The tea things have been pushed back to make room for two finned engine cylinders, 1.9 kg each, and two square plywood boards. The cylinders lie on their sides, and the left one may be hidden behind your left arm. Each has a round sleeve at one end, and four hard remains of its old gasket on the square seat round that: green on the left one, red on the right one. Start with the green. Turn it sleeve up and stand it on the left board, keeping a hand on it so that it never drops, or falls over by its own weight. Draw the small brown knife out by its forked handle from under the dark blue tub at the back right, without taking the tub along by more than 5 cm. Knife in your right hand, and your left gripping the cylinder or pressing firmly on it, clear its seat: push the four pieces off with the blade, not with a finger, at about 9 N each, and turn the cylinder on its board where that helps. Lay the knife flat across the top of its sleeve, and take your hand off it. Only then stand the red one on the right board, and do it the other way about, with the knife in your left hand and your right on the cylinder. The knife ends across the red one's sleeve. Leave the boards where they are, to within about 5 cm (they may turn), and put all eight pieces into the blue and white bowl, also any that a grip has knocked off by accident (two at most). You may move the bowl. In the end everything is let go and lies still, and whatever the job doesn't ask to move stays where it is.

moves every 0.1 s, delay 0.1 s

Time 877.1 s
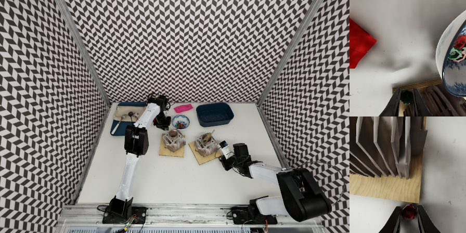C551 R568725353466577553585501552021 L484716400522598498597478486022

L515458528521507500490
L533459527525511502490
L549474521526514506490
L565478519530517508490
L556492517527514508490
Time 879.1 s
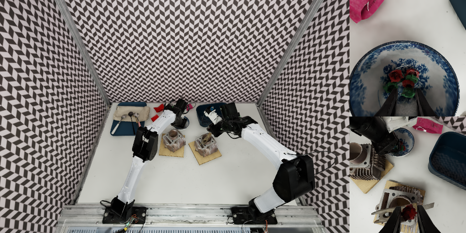C551 R547683378459579546577502564021 L507718407516594529591497458030

R451529543495491496490 L461424480505483489500
R452532545497492496490 L450435473503479488500
R453536544499493497490 L446450468504479489500
R454540542500493497490 L448459468506481490500
R461545535499494497490 L450468464508485494530
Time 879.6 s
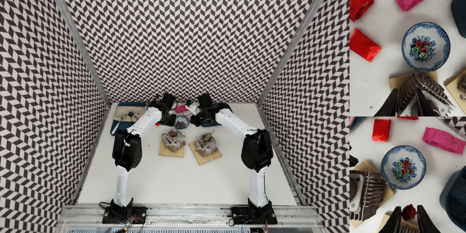C551 R524695401458582538570504571021 L489695394517593532597491477030

R467549529499494497490 L451470464510488496530
R479547516499496497490 L450473463512491499515
R487542508499497497490 L448475463513492501500
R491532503500497498490 L447478463514493503500
R491525505502497499490 L446480462514494505500
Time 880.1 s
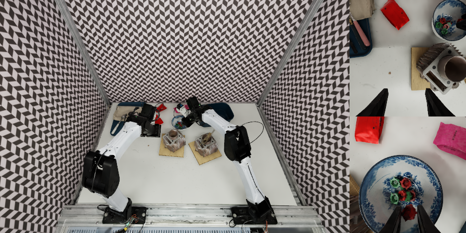C551 R514714410459585533568504573021 L467690372513591538599489491059

R492517505503497500490 L448482464514494507500
R494512503502497500490 L450484465514494507500
R496511501501498499514 L462486477512496506500
R497511500500498499510 L472489485510497505500
R498502498500498499507 L485491497507499504500
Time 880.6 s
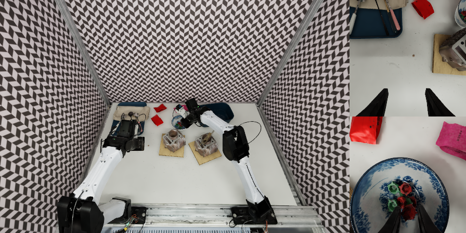C551 R513716411458584535567503574027 L448686355505587549600495498059

R500494497 L492494502505500503500
R507477494501499498500 L495493505505500503500
R514461492 L495493506505499502500
R530447483502504497500 L496493506505499502500
R545433474503507497500 L496492506505499501500
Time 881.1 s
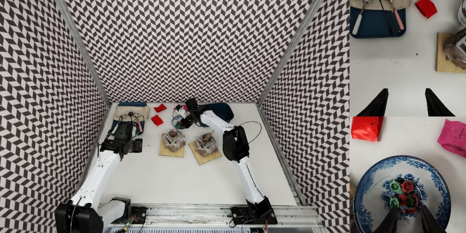C551 R514715410459585533567503574030 L446686354503586551600498498059

R557429465504512497500 L497493505505499501500
R563432464505515498500 L497494504504499501500
R565445461505518498500 L499496502
R564457458504519499500 L499499502
R564467457503522500530 L500500500
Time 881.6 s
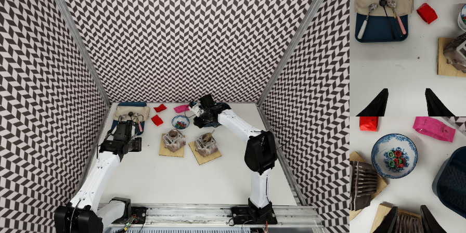C551 R532694396467586540575498566030 L445684355501584554600499499059

R564471458503524502530
R565478458503526504516
R565484457503527504500
R565491456503527504500
R564495456504527504500
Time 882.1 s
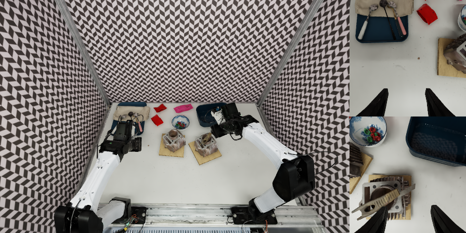C551 R558686376479586547590498543060 L445684355501584555600499499059

R562498457505527504500
R559499458506527503500
R544498469505521502500
R532499479504516502500
R518500489503510501500
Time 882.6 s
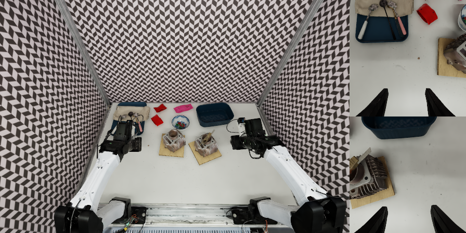C551 R583685357494583556600501510060 L445684355501584555600499499059

R510502493501506501500
R505500496501504500500
R504498498502503500500
R505498498
R504498497
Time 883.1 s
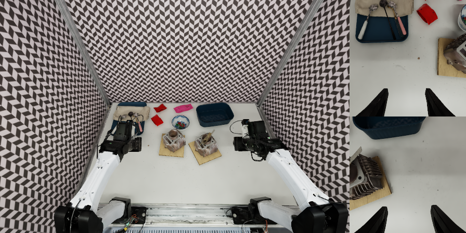C551 R586686355496583556600501504060 L445684355501584555600499499059

R503498498
R503498499
hold
hold
hold
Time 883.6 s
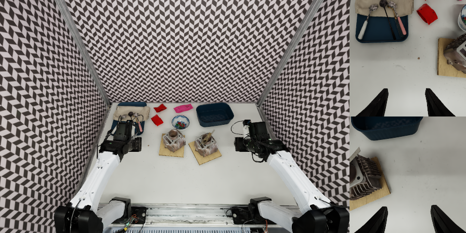C551 R587686354498582557600501502060 L445684355501584555600499499059

hold
hold
hold
hold
hold
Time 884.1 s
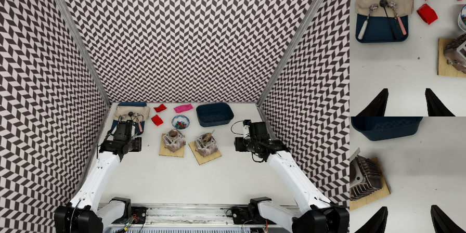C551 R587686354498582557600501502060 L445684355501584555600499499059

hold
hold
hold
hold
hold
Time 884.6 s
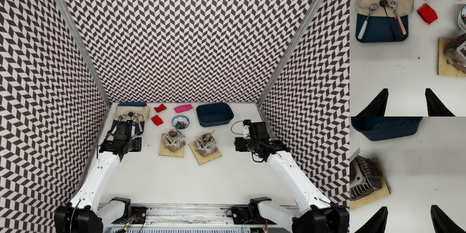C551 R587686354498582557600501502060 L445684355501584555600499499059

hold
hold
hold
hold
hold
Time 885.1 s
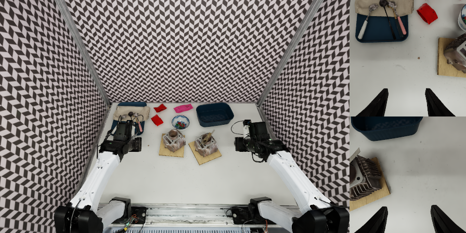C551 R587686354498582557600501502060 L445684355501584554600499499059

done
